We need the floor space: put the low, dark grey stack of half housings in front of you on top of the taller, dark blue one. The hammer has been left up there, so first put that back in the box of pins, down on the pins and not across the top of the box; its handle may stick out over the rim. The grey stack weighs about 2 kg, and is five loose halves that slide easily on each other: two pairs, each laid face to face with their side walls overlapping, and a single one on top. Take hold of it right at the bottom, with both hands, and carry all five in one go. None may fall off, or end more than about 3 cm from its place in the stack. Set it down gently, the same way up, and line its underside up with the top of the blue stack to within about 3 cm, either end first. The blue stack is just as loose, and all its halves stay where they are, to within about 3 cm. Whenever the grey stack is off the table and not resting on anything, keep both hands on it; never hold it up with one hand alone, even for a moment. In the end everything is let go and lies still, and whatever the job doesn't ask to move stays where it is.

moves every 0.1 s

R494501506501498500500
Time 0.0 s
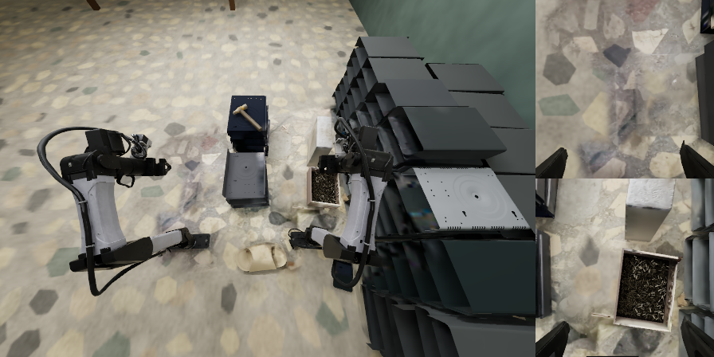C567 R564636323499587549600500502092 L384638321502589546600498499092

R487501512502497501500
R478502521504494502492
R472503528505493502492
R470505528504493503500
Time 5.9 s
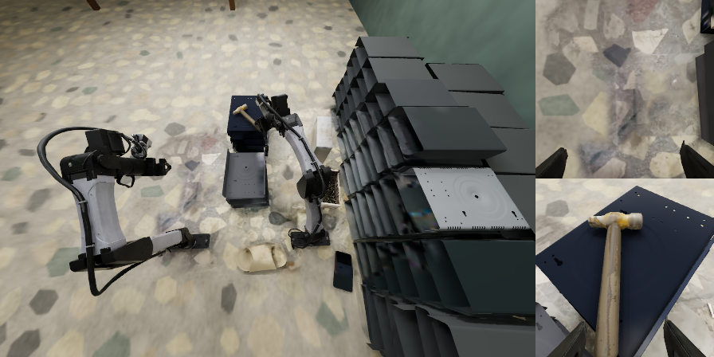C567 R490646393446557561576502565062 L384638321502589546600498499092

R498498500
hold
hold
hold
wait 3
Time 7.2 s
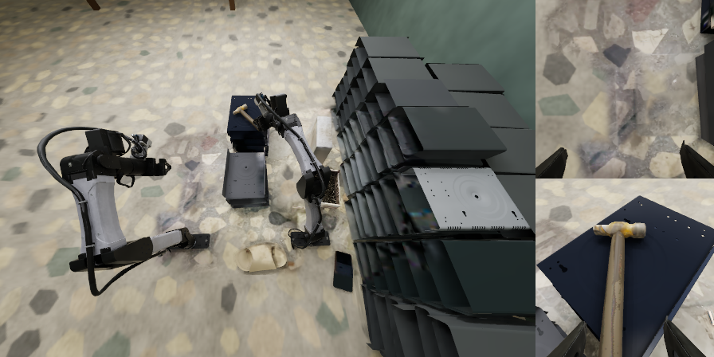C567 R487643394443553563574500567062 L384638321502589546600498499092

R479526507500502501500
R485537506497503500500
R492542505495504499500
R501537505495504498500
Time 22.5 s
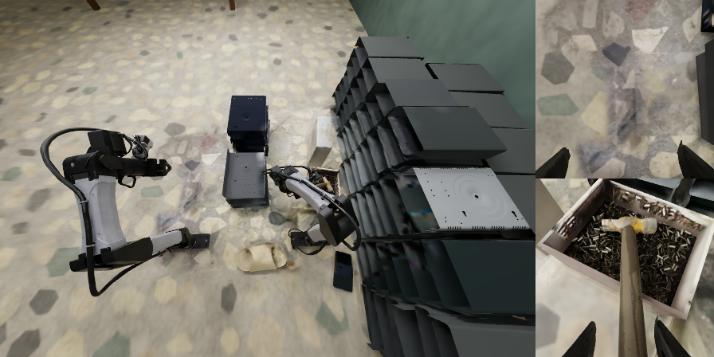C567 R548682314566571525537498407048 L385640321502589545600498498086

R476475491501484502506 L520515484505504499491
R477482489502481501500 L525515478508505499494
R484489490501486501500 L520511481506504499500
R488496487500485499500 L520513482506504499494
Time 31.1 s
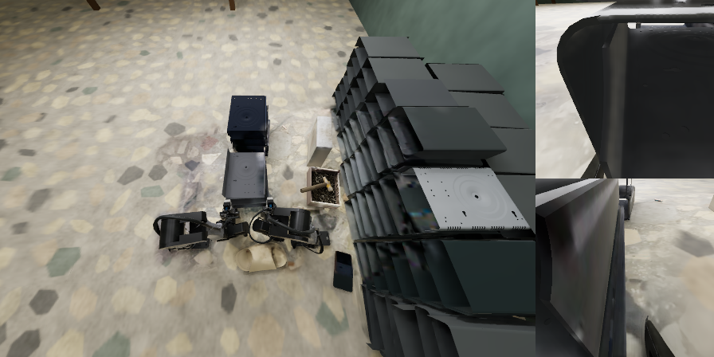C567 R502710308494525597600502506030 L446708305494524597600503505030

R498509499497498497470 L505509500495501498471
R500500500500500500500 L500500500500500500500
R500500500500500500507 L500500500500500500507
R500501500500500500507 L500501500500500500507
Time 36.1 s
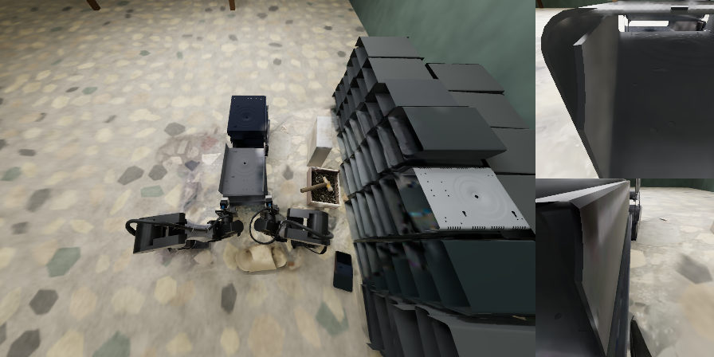C567 R500698308489520598599500511006 L447697306502521598600500498006

R502473501509507500494 L498471500512493502495
R502474501509507500494 L498472500512493502495
R503475501508507500494 L499472500511494502495
R503476501508508501494 L499473500511494502495
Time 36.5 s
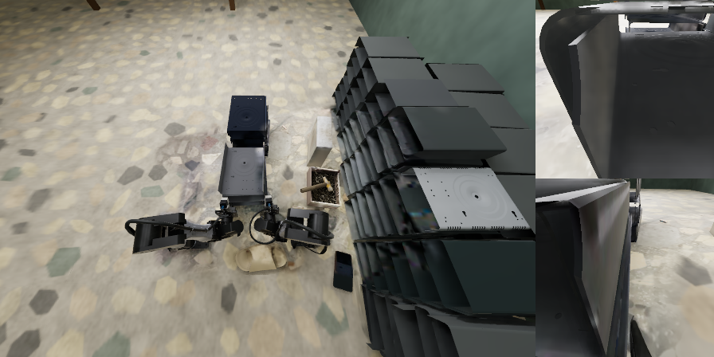C567 R500698308489519598599499511006 L447697306502520598600500498006

R503476501508507501494 L499473500511494502495
R503476501508507501494 L499473500511494502495
R502477501508507501494 L499474500511494502495
R502478501507507501494 L499475500510494502495
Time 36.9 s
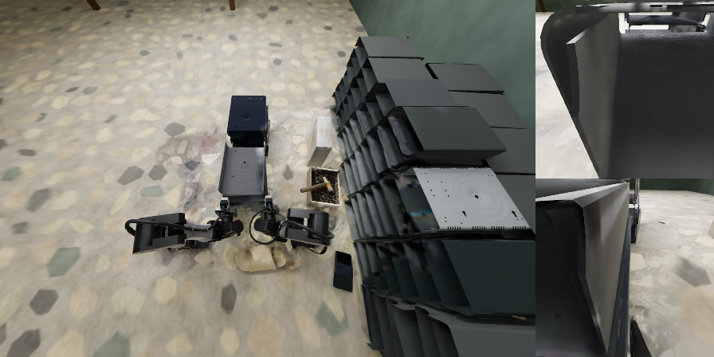C567 R500697308490518598599499510006 L447696306501519598600501498006

R502478501507507500494 L498476499510494502495
R502478501507507501494 L499476499510494501495
R502477501507507500494 L499476499510494501495
R502477501507507500494 L498475500510494501495
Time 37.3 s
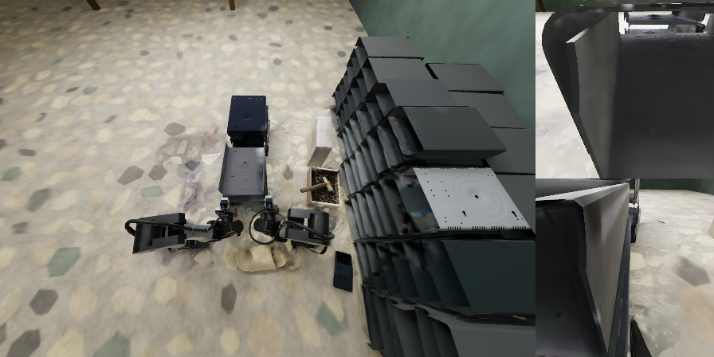C567 R500697308490518598599499510006 L447696306502520598600501498006

R502477501507507501494 L498475500510494501495
R501477502508506501494 L498475500510494502495
R501477502508507501494 L498475500510494501495
R502478502507507500494 L498475500510494501495
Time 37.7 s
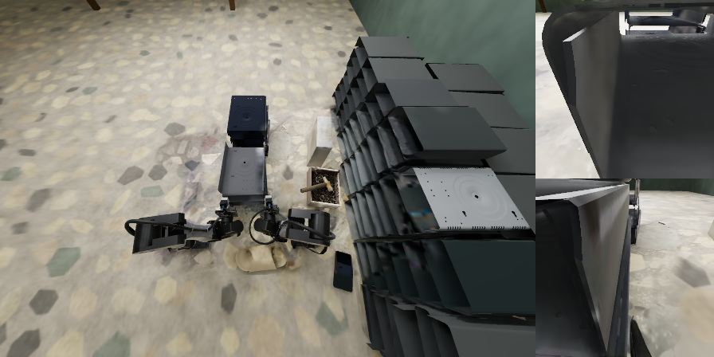C567 R500697308490518598599499510006 L447696306501519598600501499006

R502480501507507501494 L499476499509494502495
R502479501507507501494 L499476499509494502495
R502479502507507500494 L499475500510494501495
R503478502508507500494 L499475500511495501495
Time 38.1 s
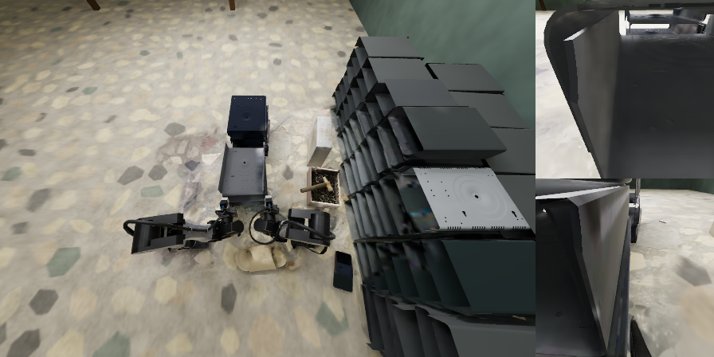C567 R500697308490518598599500510006 L447696306501520598600501499006

R503478502508507500494 L499475500511494502495
R502479502507507500494 L499477500510494502495
R503481501507507500494 L500478500509495501495
R503481501507507500494 L500478500509495502495
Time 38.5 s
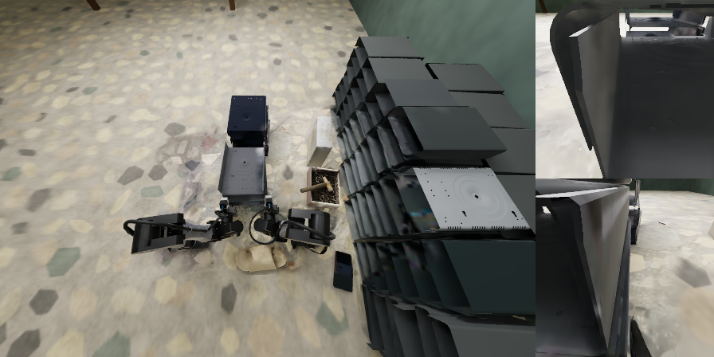C567 R499697308490518598599500510006 L446696306501519598600501499006

R503481501507507500494 L499479500509494502495
R503481501507507500494 L499479500509494502495
R503481501507507500494 L500479500509494501495
R503481501507507500494 L500478500509494501495
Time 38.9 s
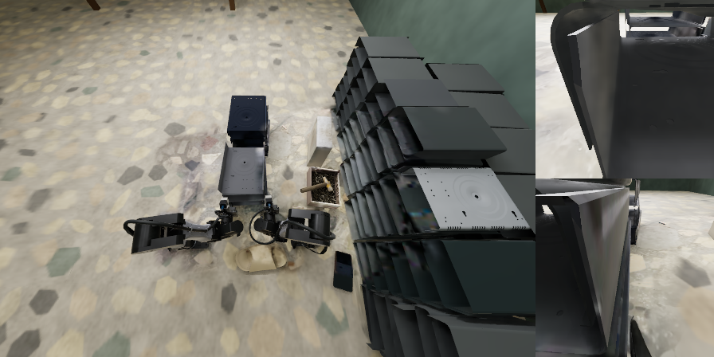C567 R499697308490518598599500510006 L446696306501519598600501499006

R503481501507507500494 L500478500509494501495
R503481501507507500494 L500477500509495502495
R503481501507507500495 L500477500510495502495
R503481502507507500495 L500477500510495502495
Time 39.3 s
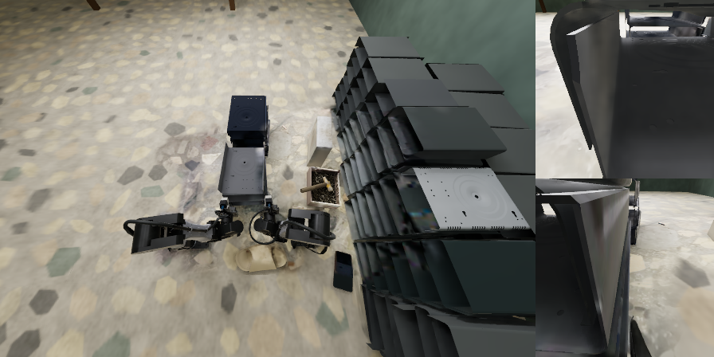C567 R500696308490517598599499510006 L447696306501519598600501499006

R503482502506507500495 L499478500509494502495
R502483502506506500495 L498479500509494502495
R502483502506506501495 L499479500509494501495
R502483502506506501495 L499478500509494502495
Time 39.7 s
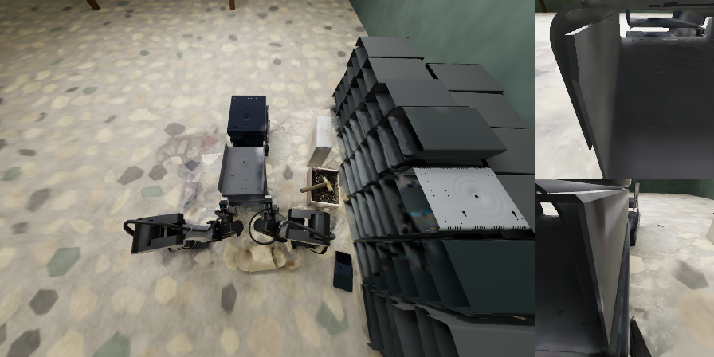C567 R500696308491517598599498510006 L446696306501519598600500499006

R503484502505506501495 L499478500509495502495
R503484502505506502495 L500478500509495502495
R503484502505506502495 L499478500509495503495
R502484501505506502495 L499479500509495503495
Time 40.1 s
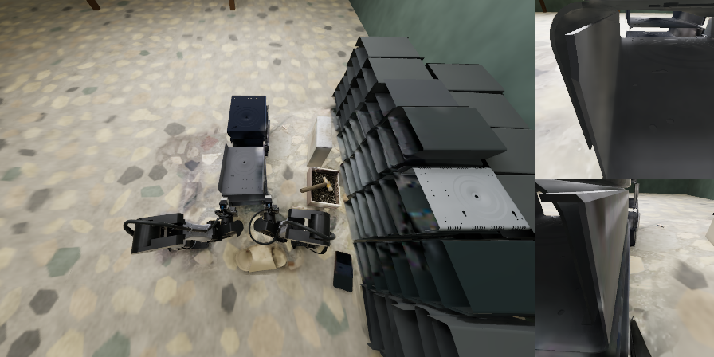C567 R500696308491516598600498510006 L447696306501519598600500499006

R502484501505506502495 L499479500509495503495
R502484502505506502495 L499479500509494503495
R501483502505506501495 L498479499509494502495
R501483502505505501495 L499479499509494502495
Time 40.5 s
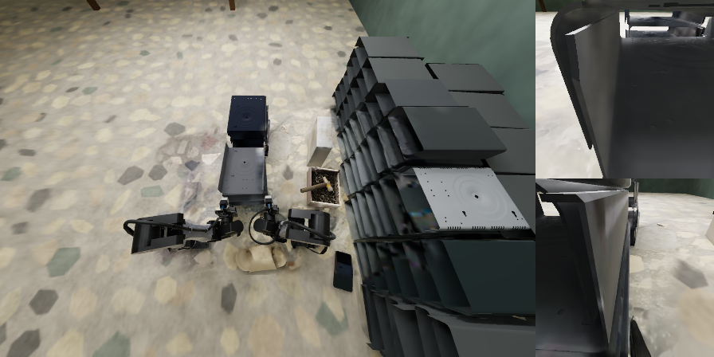C567 R500696308491517598600499510006 L447696306501519598600500499006

R502483502506506501495 L499478500509494502495
R503482502506506501495 L499477500510494502495
R503483502506506501495 L500476500510495503495
R503483502506506502495 L500476500510495503495
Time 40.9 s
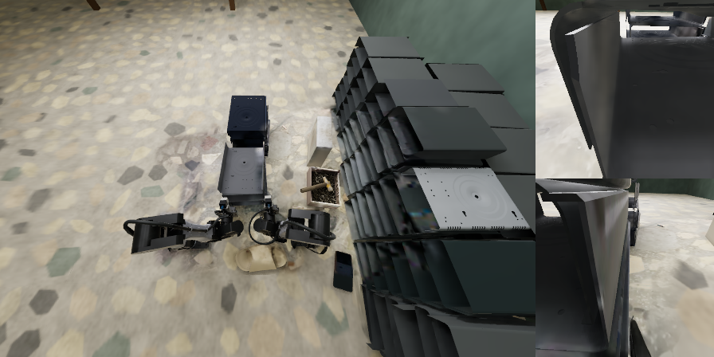C567 R499696308491517598600498510006 L446696306501519598600499499006

R503484502505506502495 L499477500510495503495
R503485502505506502495 L499478500509495503495
R502485501504505502495 L499479500509495503495
R502485501504505502495 L499479499509495503495
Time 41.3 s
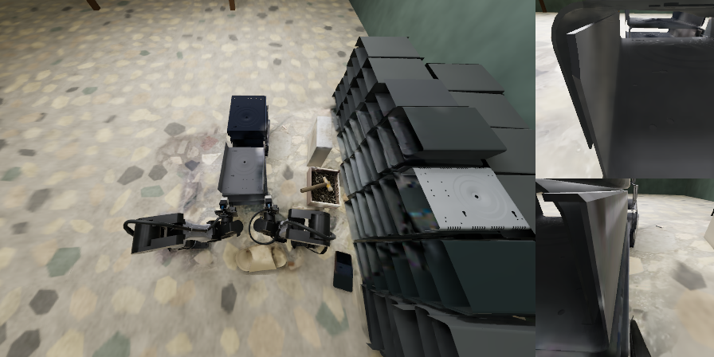C567 R500695308492516598600498509006 L447695306501518598600500499006

R502485502505505502495 L498480499509494503495
R501485502505505502495 L498480499509494503495
R501486502505505501495 L498479499509494503495
R502487502504505502495 L499479500509495504495
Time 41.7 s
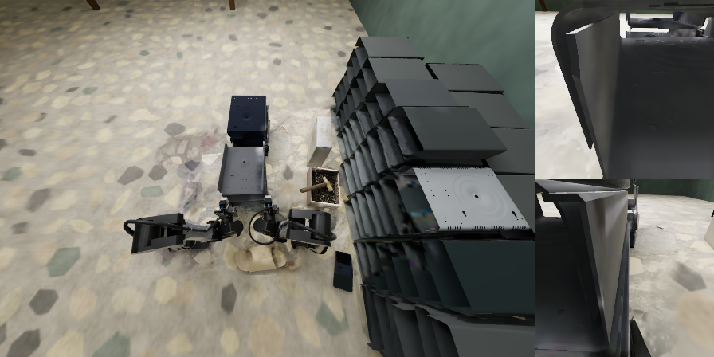C567 R500695308491516598600498509006 L447695306501518598600499499006

R502487502504505502495 L499479500509495504495
R502480502504505502495 L498473500508495504495
R501474502503505502495 L498467499508494504495
R501459502504505503495 L499451500509494503495
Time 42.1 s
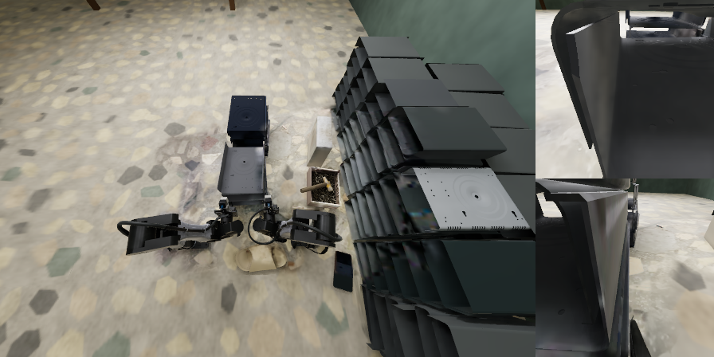C567 R500694308491517598600498509006 L447694305501520598600499499006

R502447502506505503495 L499439501510495503495
R502437503507505504495 L499428501512494504495
R502433503507506503495 L499423501512494505495
R502431502506506503495 L499422501511494504495
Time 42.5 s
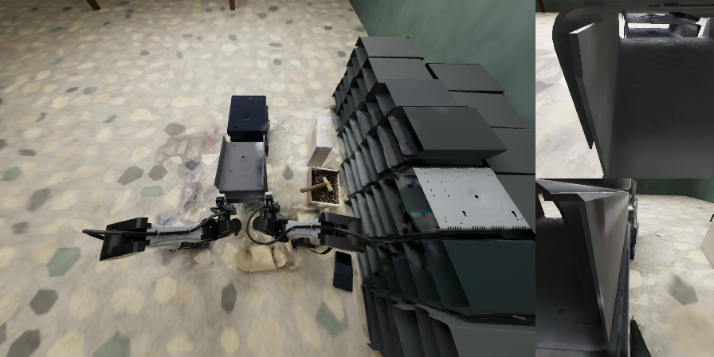C567 R500681308491517598600499510006 L447681305502520598600500498006

R501430502506506504495 L499421500511494505495
R501430502506506504495 L499420500511494505495
R501429502507506504495 L500419500511494504495
R501427502507506504495 L500418499512494504495
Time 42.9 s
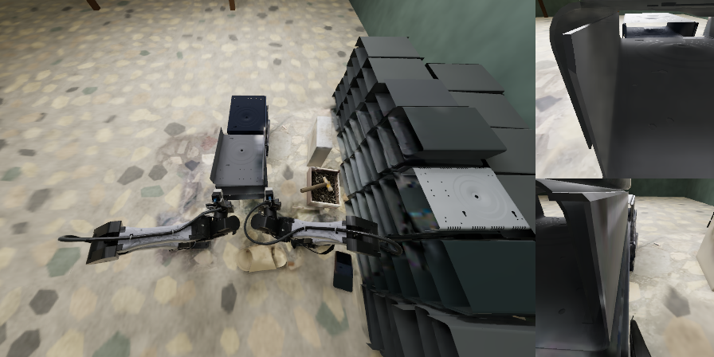C567 R500669308491518598600500509006 L447668306501521598600502498006

R501425501507506503495 L500417499512494503495
R501425502506505503495 L501417500511494502495
R500425503506505504495 L501417501511495502495
R500428507505504503495 L501421504511495501495
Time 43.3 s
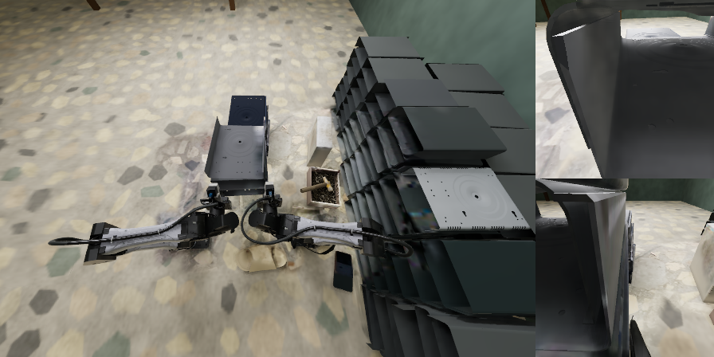C567 R500652308493516598600501507006 L447651306499520598600504500006

R499431510504503502495 L499424507510496502495
R497440515504502503495 L498432512509496503495
R497448518503501503495 L498440515508496504495
R497459523503501503495 L498450520507496505495
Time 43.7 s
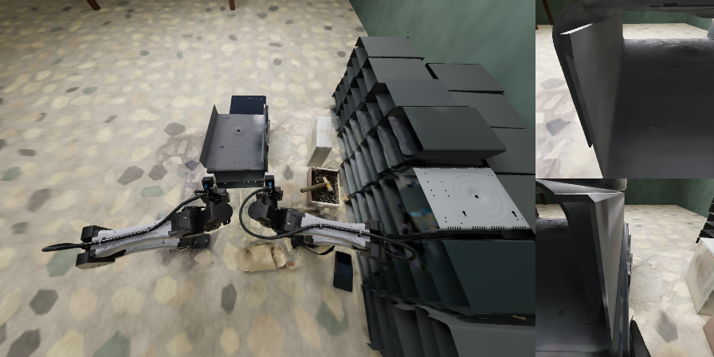C567 R500641313495516599600500505006 L447640311499519598600502501006

R496466527502501503495 L498457523507497504495
R494470531503500502495 L497461527507497505495
R493472534503500502495 L495465530507496504495
R492474535 L495469531506496504495
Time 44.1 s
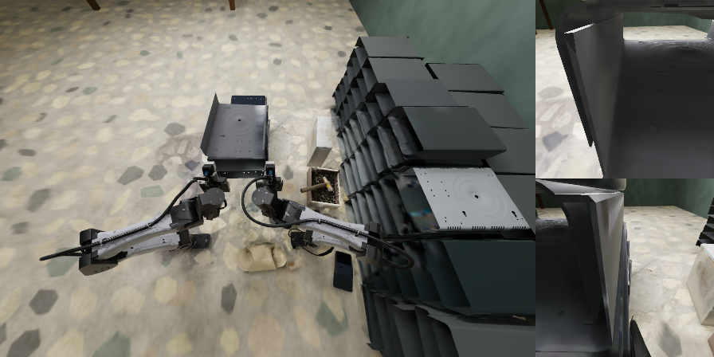C567 R500638322496515599600502503006 L447636321500517598600503500006

R492475536 L496471532506496503495
R492473536503498501495 L495469532507496503495
R492469536504498501495 L496464533507497503495
R491464535505498502495 L495460532508497503495
